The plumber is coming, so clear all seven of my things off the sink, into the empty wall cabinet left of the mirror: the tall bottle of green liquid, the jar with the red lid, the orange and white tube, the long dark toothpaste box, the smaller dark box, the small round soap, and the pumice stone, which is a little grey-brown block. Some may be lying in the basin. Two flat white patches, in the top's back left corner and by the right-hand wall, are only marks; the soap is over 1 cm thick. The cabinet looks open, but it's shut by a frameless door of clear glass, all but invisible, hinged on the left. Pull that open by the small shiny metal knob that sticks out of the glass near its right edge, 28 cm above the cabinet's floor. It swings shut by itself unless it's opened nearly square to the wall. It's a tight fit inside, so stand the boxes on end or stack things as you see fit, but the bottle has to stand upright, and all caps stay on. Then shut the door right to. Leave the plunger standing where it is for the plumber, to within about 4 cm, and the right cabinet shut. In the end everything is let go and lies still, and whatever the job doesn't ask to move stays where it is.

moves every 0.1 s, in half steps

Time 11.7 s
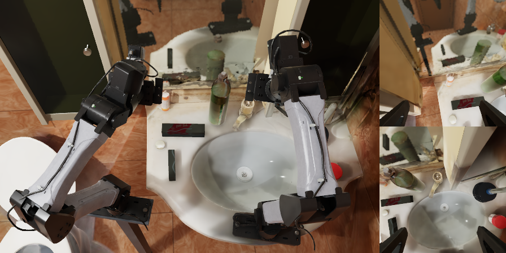C560 R552682382507586551599502483092 L469685398509555583599504487092

R495492509507496491500 L481510492503490510500
R490484517514494482500 L463518483507478521500
R471474524521484473500 L453540466508474533494
R454466530528478466500 L449550450513474541494
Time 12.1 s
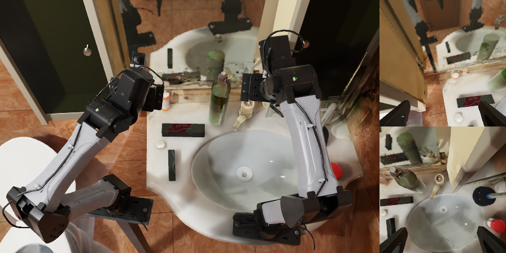C560 R548681383508583555599497490092 L467690395501554584599514490089

R432460533535468459500 L439570447515476551460
R418454535540464454500 L431584450518476558460
R407450532544460452500 L423594464518474562460
R405444532546460452500 L422594474518474562460
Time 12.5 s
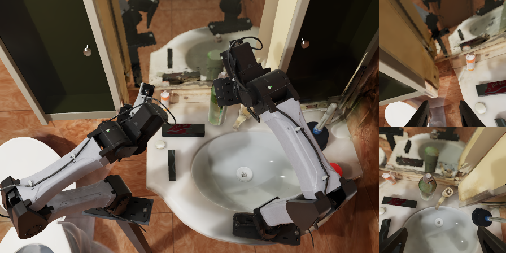C560 R531677386506572569597479514092 L462707387484549586591541494031

R401446533548462449490 L423580484519474556460
R395450534548462449490 L430566487519478552478
R389452531548464447484 L442546489517484540500
R385450527548464447489 L455532492516488532500
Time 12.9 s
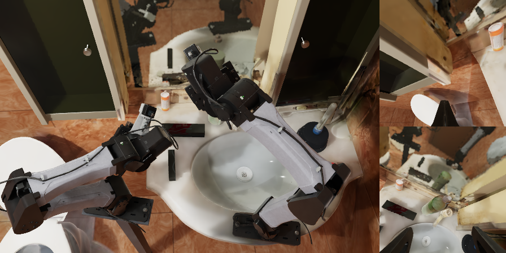C560 R512673387500557582583454532075 L452722384467541585578563500000

R380446522550464449484 L469508498515492520500
R377444516550464449489 L482492500513494510500
R374444510550464451484 L488482504515494504500
R370444507550464451489 L490482503513494504500
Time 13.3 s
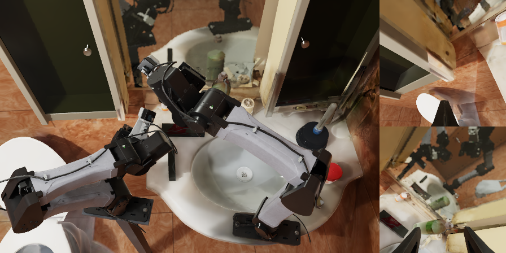C560 R494669388491542590563432538057 L450724384464538585574567501000

R367444501550466451489 L490484503512496502500
R365446497550466451494 L490484501512496502500
R362448494550464451500 L492488501508496503500
R360446492552464453500 L494492501504498503500
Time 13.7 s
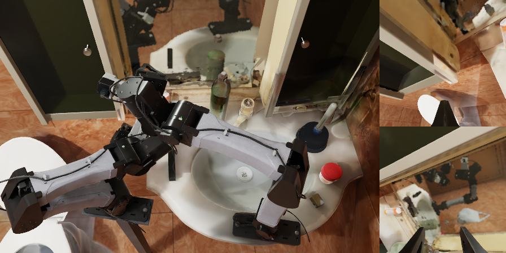C560 R472666387478528593533412534046 L449722384463534586574567505000

R360446496551466459500 L496496501
R359448498548466464500
R373452512541472473500
R386456525534474481500
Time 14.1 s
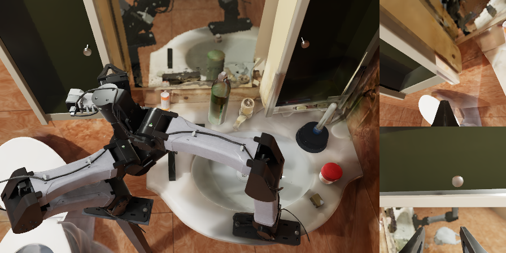C560 R449666388465517592502402519046 L449722384462533587574567507000

R416460533525482491500
R436462538520488497500
R463462529515494504500
R482464520511498507500
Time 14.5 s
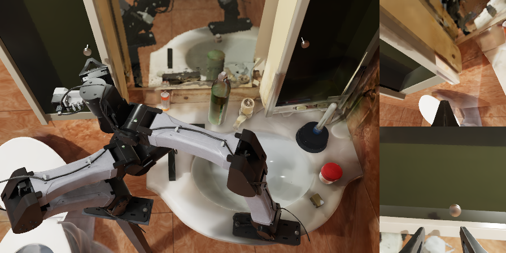C560 R440665392461513591495401512046 L449722384462533587573568507000

R491468511507498509500
R491468507507498509500
R493470505505498509500
R493472507505498509500
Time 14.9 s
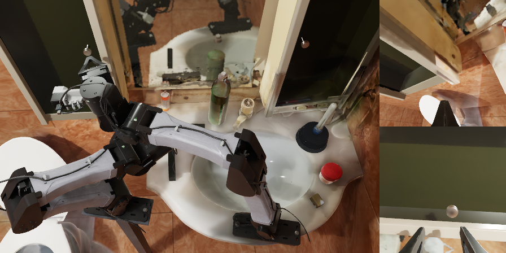C560 R439664392460511591496401510046 L449722384462533587573568506000

R495476507505500509500
R495488505503500506500
R496498502
R498504500
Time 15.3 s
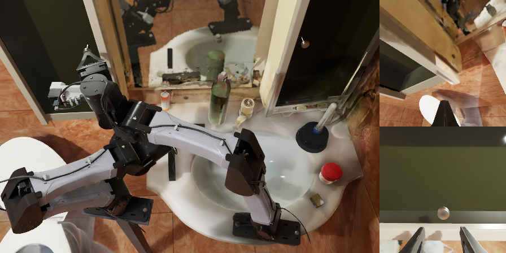C560 R438661393460508591499400509046 L449722384462533587573568506000

hold
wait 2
R496500515
R490498530500498498500
R486498544
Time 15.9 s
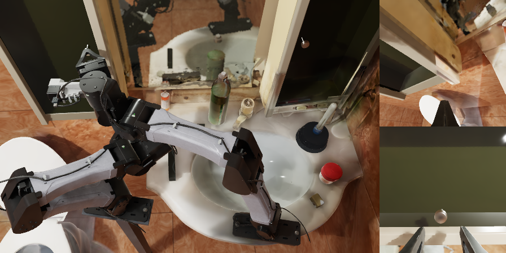C560 R438660395459507591501400508046 L449722384462533587573568506000

R484506546
R487514538497498494495
R485520528497498492495
R490520513497498492490
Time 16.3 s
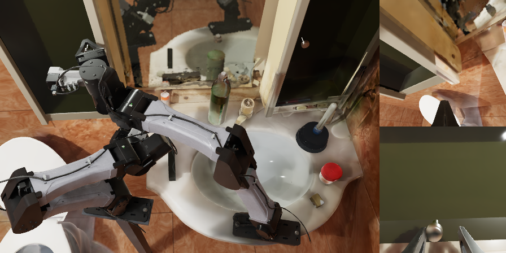C560 R436659403460506591503400507040 L449722384462533587573568506000

R493516505497498492490
R496514499497498492490
R498512498497500492490
R498508498497500494490
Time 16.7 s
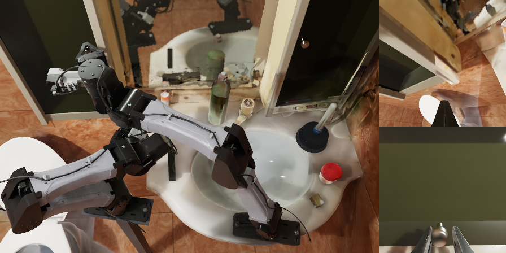C560 R435661403460507591500400508025 L449722384462533587573568506000

R500504498498500496490
R500500498498500498490
R502498498500500500490
R502498498500500500495
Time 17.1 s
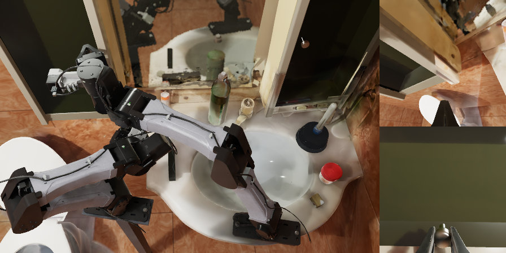C560 R435662403460509591499400509020 L449722384462533587573568506000

R502498498500500500495
R502498498500500500495
R502498498500500500505
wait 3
R501494480
R501492462500498502500
R498492442500496502500
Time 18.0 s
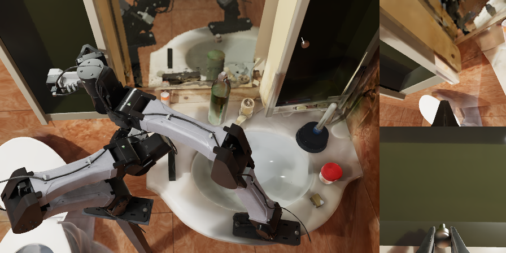C560 R435662403460508591499400509020 L449722384462533587573568506000

R493492416500494502500
R487490401498492500500
R483490397498492500500
R475490400498494500500
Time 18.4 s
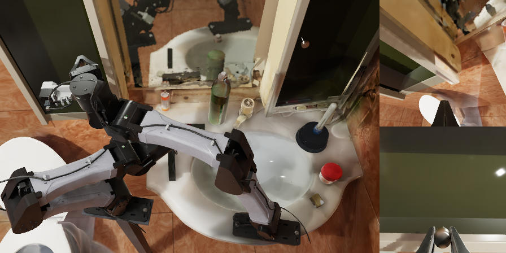C560 R433661392459508591498400508020 L449722384462533587573568506000

R467492401498494502500
R457490401498494502500
R449490404496494502500
R450490422
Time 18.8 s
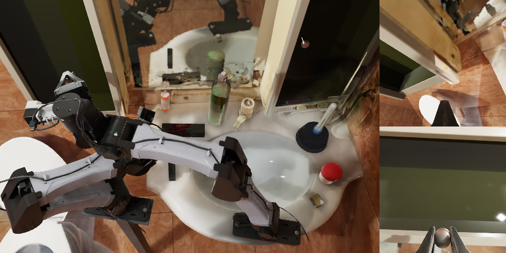C560 R427660379457509590496400508020 L449722384462533587573568506000

R453492435499496506500
R466494456499496508500 L481498496504490499500
R476494469499494508500 L465496494506480499500
R481494476499494508500 L444496491507470505500
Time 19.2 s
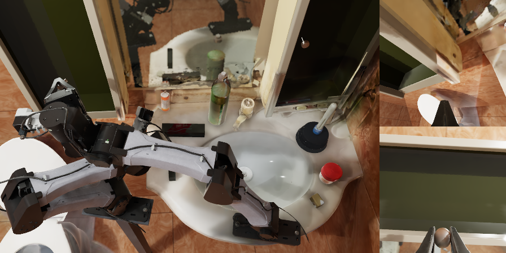C560 R424659375458509590495400508020 L449722384462533586575566508000

R483494478499494508500 L426494489505464509500
R483494478499494508500 L420492488506460513500
R483494478499494508500 L418492486504460516500
R483494480499494508500 L426494485504464516500
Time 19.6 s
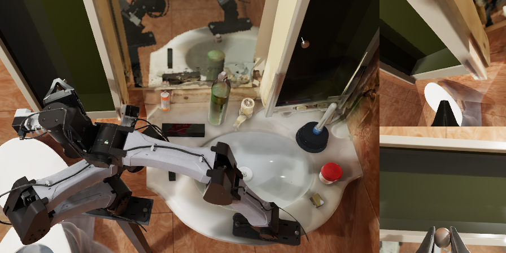C560 R423659374458509590495400508020 L437722383446532578572566524000

R486496482499494508500 L431496485502466516500
R488496485499496508540 L454494488502478514500
R493496489499496506540 L473490493502488512500
R498500498498500502529 L487492496501496510500
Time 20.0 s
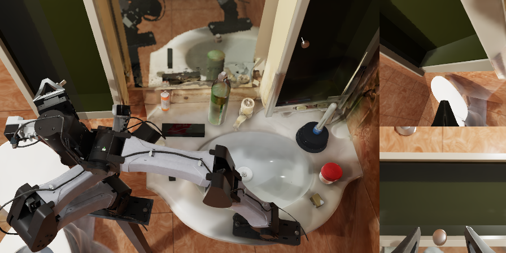C560 R419658368452507587500400508059 L430722381435530570567567533000

R511506523500506498507 L490492497501496510500
R514508530499508496500 L489492495501496510500
R514514528501508492500 L489492495501496510500
R511514521501506492500 L490492497501498510500
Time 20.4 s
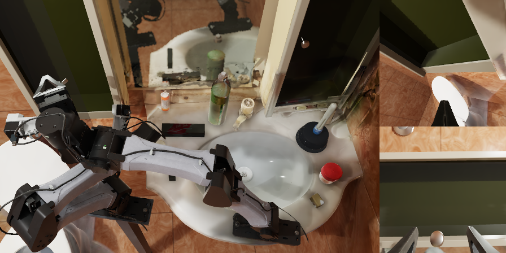C560 R420657370453506588502400508064 L429722381434529570566568534000

R505514509501504492500 L492496497501498508500
R516508486499504494500 L494498497499498506500
R530504470499506496500 L498498498
R547498445499506496500
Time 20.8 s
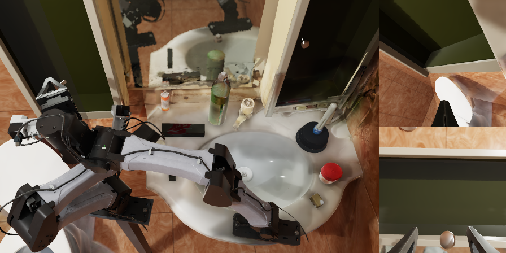C560 R421662370455510589496400509064 L428721381433527569563570534000

R568470421
R580434415500502516500 L488498487503492494500
R587416424497502525500 L477498475509484489500
R600420465492506531500 L463496460503478494500
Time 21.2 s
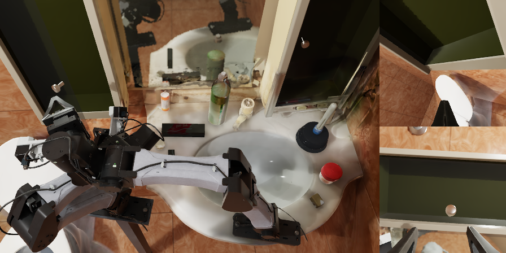C560 R428660358453510588496401510064 L426722378430527567562569537000

R606440496488510532500 L453494452498474498500
R627464530482514531500 L449490452490470503500
R644478552478516531500 L448484458489466506500
R665488571474520532500 L449484468490464501500
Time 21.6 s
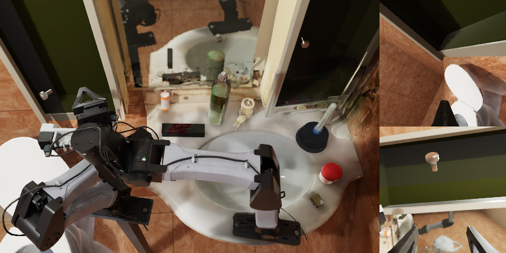C560 R445656362457511590511402517064 L417722371419527552553573544000

R673494572472520534500 L453486478492464499500
R672498554470518536500 L456488488492466497500
R671506540470518534500 L462490503493470493500
R669510527468516532500 L462490515497474490500
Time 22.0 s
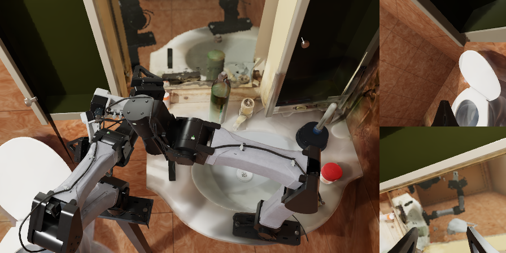C560 R470654373467515593529408525064 L408721365409527532541577549000

R670516518468516530500 L459490524500476488500
R670520506467516528500 L456490534504482485500
R671526498467518528500 L453490542506488485500
R668530488467518528500 L450490549508496485500
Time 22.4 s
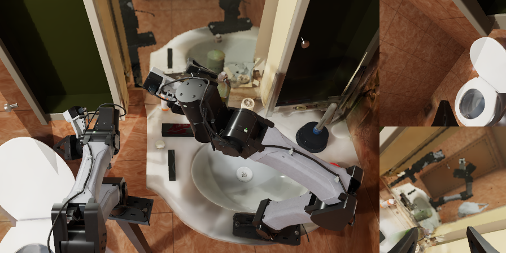C560 R501652377476523594551420532064 L397722362405531509531580551000

R665534483466520531500 L446492553506500487500
R660540473466522531495 L450494551506504487500
R655544466466522533495 L456498550505506489500
R650548458466526535495 L474498550507512491500
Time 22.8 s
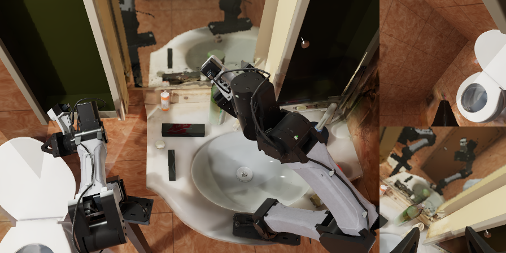C560 R529653377489531594570435529060 L389723362406535499530581550000

R647552451468530536500 L490492550513514494500
R638556444471536538500 L498486547518516496500
R627558439473540538500 L499484542520514497500
R609564435475542540500 L501484538520512497500
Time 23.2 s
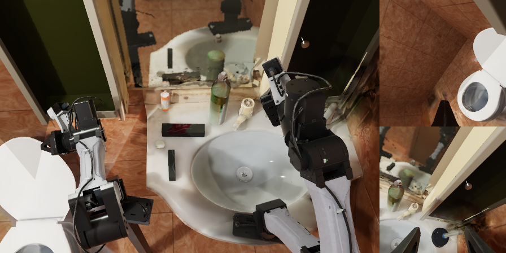C560 R558657369512539592588452509058 L388724363407537500532582547000

R596564433479544539500 L501484536520510497500
R581574437481544539500 L500484530518508498500
R575576438487546538500 L499484526514506500500
R566582435493546537500 L500484518512504500500
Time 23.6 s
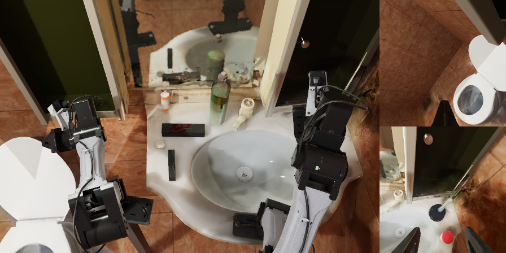C560 R578667360536549579592468478058 L388724367408538505535579550000

R562584437499548536500 L500486512508502501500
R558588436502550534500 L499490506
R557590438506548529500 L500496502
R560592432510552527500
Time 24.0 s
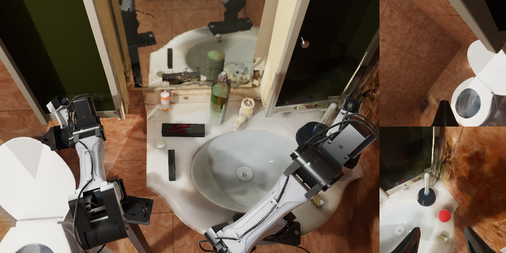C560 R593682347554559560581484444058 L388722368408537507535577553000

R563592427511552525500
R556582432512546519500 L499500496
R551572439510540515500 L499500496
R533556457509526507500
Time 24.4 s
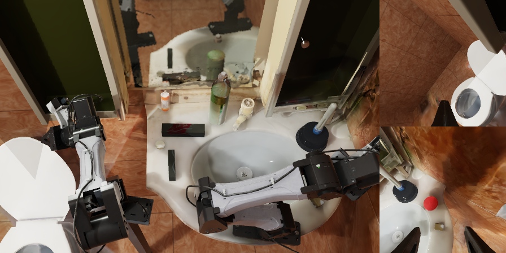C560 R604697333562567541557498418058 L388722368408537507535577553000

R524542467506518503500
R512524486504506499500 L499502496
R504508499 L499502496
R499500510501492494500
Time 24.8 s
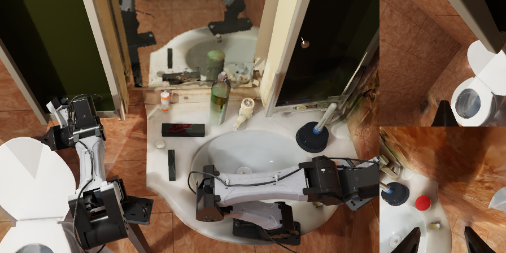C560 R606701329564568536549500413058 L388722368408537507535577553000

R498500512501490496500
R495502511501490496500
R495502511501492496500
R495502511502492498500
